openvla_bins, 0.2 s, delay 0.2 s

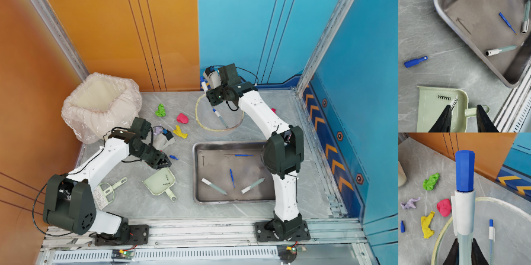R 45 -163 929, -46 -9 89, 80 -47 36, 14. L -132 122 860, 57 42 71, 62 35 -71, 30. Camera 912, -2 -55 -84

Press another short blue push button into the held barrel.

137 140 142 114 146 131 0 121 142 132 144 137 143 84
